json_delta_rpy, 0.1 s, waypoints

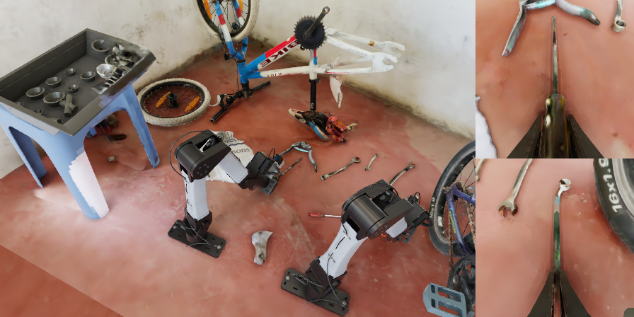R 348 -404 14, 69 -15 -71, -22 -98 -1, 9. L 336 63 14, 65 -23 -72, -33 -94 0, 33. Camera -431 -162 983, 62 30 -72, 43 -90 -1

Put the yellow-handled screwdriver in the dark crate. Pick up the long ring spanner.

{"right": {"position": {"x": -0.2, "y": -0.7, "z": 0.0}, "grip": 0.00}, "left": {"position": {"x": -0.2, "y": 0.9, "z": 0.2}, "rotation": {"roll": -0.1, "pitch": 0.0, "yaw": 0.0}, "grip": 0.00}}
